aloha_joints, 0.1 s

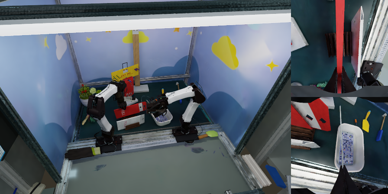R joints 88 77 60 -73 38 65, 106 -92 157, 62 -2 -79, 29 -92 25, 1. L joints -30 75 67 -75 9 52, 187 163 164, 4 -20 -98, -99 -13 -2, 9. Camera -795 143 1051, 77 -12 -62, -15 -99 0
[-0.527, 1.307, 1.172, -1.312, 0.160, 0.912, 0.09, 1.538, 1.340, 1.046, -1.268, 0.659, 1.142, 0.01]

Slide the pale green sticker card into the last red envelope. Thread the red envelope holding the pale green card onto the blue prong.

[-0.384, 1.354, 1.240, -1.295, 0.270, 1.153, 0.00, 1.490, 1.201, 1.011, -1.290, 0.598, 0.970, 0.00]
